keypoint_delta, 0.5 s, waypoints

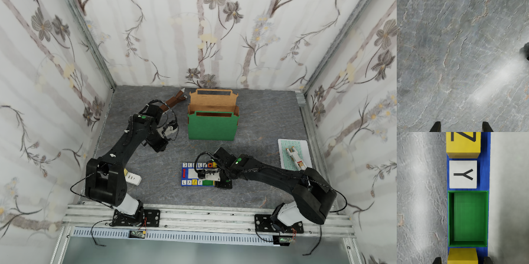R 82 927 278, -33 94 0, 1 1 100, 34. L -172 858 422, 14 99 10, 67 -2 -74, 34. Camera 974, 0 86 50, 100 0 0

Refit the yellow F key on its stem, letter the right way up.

R500448502499500504499501495 L500500500500500500500500500
